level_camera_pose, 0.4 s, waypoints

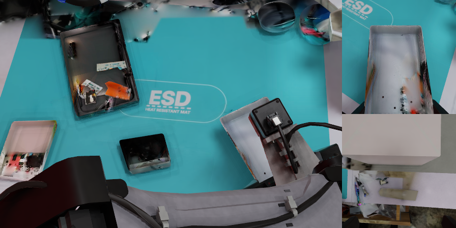R 365 387 257, 1 89 46, 100 2 -6, 92. L 60 648 251, -19 72 66, 92 -11 38, 64. Camera 703, -10 88 46, 99 11 0
R591597314501589546600502494092 L515662313481572566592489538064

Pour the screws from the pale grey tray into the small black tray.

L505648311505581558590471532053
